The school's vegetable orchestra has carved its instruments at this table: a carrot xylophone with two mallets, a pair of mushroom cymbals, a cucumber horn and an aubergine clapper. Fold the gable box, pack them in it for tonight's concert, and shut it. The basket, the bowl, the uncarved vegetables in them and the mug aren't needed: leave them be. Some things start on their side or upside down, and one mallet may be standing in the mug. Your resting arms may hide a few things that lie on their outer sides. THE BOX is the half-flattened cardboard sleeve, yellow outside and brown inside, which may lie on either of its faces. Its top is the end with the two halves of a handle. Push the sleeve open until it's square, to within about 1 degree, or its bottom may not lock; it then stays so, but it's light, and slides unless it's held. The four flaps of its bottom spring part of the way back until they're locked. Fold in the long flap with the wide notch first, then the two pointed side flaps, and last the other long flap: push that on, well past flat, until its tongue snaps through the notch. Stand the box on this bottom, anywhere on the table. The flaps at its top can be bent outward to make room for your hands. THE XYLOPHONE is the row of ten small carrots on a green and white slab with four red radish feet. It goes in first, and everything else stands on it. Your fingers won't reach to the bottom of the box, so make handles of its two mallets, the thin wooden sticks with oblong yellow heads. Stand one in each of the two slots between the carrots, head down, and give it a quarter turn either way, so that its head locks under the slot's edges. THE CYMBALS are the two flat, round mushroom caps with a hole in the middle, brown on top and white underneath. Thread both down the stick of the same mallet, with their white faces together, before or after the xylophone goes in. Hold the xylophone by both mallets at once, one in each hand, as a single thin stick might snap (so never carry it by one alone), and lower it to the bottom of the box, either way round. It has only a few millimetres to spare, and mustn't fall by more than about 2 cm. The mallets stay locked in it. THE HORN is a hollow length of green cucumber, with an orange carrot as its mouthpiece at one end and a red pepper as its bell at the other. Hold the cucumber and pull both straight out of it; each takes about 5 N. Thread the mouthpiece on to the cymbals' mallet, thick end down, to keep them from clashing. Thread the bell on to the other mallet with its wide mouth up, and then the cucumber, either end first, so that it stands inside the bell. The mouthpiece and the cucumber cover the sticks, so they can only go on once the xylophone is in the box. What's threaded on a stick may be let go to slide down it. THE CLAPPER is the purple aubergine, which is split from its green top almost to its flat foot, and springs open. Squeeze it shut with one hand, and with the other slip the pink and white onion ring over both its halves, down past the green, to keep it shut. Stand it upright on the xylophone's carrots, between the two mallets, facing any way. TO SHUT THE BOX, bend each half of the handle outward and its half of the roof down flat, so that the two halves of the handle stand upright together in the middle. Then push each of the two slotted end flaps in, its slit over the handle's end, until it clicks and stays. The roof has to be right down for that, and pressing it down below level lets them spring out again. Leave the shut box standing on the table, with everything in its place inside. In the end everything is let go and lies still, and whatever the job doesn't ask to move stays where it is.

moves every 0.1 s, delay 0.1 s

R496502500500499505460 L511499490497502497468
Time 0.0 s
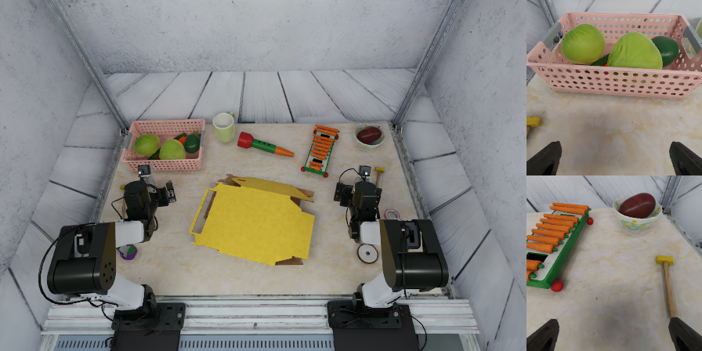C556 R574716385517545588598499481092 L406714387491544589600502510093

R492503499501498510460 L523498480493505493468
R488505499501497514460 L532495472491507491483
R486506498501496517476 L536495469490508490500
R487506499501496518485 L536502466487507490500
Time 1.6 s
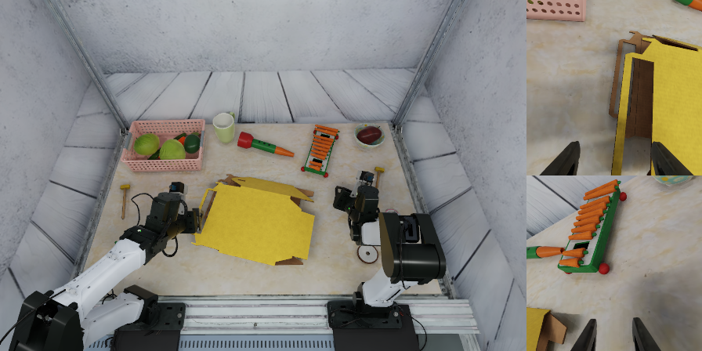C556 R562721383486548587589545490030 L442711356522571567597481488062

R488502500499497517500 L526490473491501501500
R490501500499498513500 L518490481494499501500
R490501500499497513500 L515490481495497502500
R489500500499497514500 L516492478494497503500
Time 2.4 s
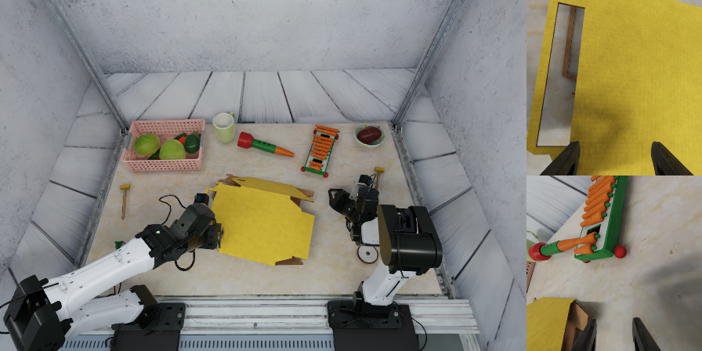C556 R556724382469547583575566491030 L459709340526581552597482481062

R488500501498497516500 L524492475495499506500
R491498502499498512500 L516492483497498505500
R490497503499497513500 L513493485498496505500
R490496503499497514500 L515493481499497506500
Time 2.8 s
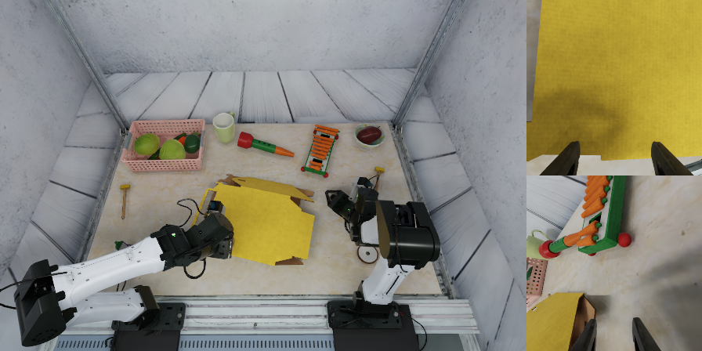C556 R553726382461546580565575489030 L467708332523586546597485480062

R488498503498496516500 L523492476499499507500
R491496505499497512500 L515492484500498506500
R490494506499497512500 L513496486500497506500
R490494506499496513500 L514500483501498507500
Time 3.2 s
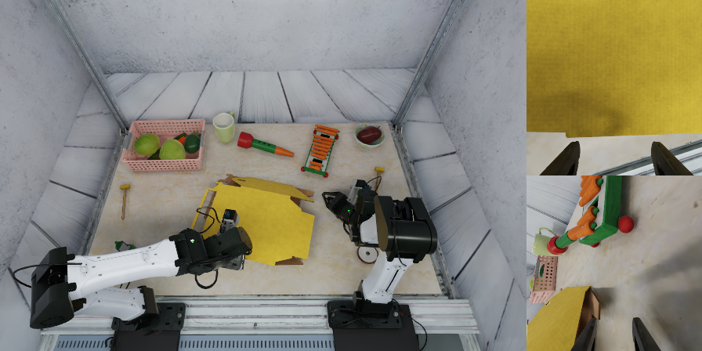C556 R550727381453544576555582487030 L476707324521588543597488477062

R489496505498496514500 L520501479501500508500
R491497504498497512500 L515499485502499506500
R495494504500498508500 L509500492503497505500
R498492505502499504500 L506502494503497505500
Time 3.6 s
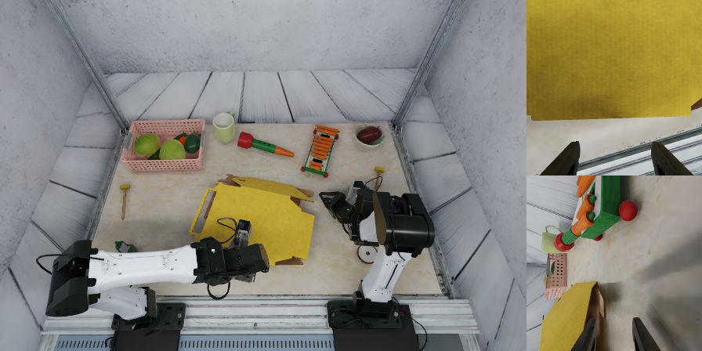C556 R548728381447542573547587484030 L483709317518590541596493473062

R499492506503499502500 L507504494504499505500
R500493506503499501500 L507504494503500504500
R500494506503499501500 L506501497504499503500
R501495505 L506499499504499503500
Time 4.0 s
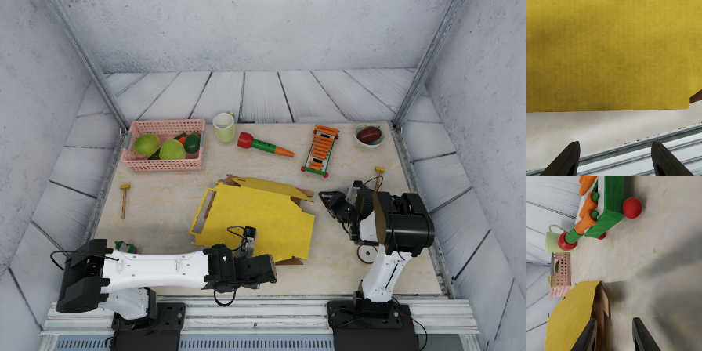C556 R547727381445540573544588485030 L485712314514590541596497473062

R501498502 L507498500504499502500
L505498500504499502500
L504499500504499502500
L505499500504499502500
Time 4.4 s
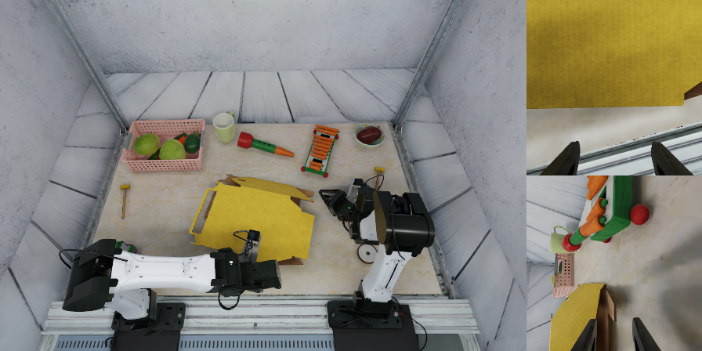C556 R547726382444539573544589487030 L487713312513590541596499473062

L504497501504499502500
L503495503504499502500
L501494505503499501500
L499495505503499501500
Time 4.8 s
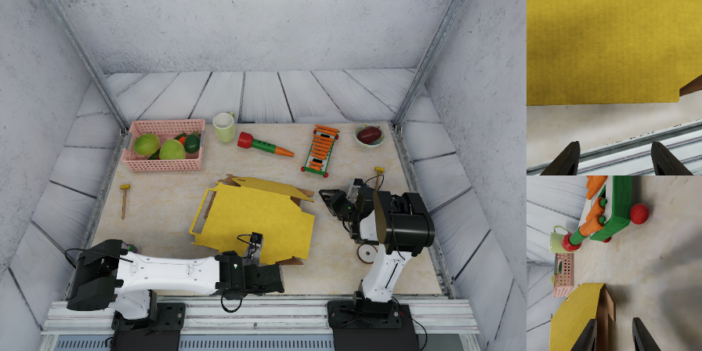C556 R547726382444539573544589487030 L489714311513590541596499472062

L498496505503499502500
L498496504503499502500
L498496504503499502500
L498498503502499502500
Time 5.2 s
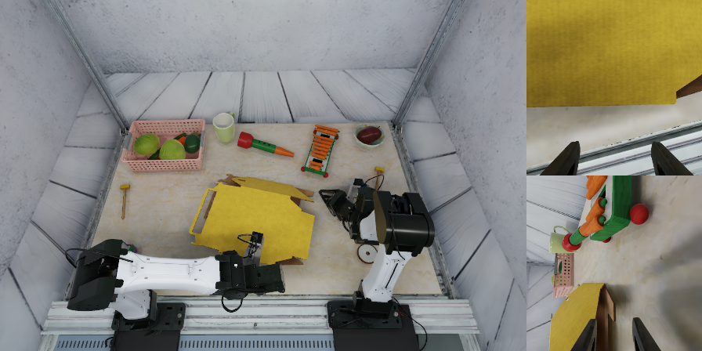C556 R547726382444539573544589487030 L489713311513590542596499473062

L497499502
L498500501
hold
hold
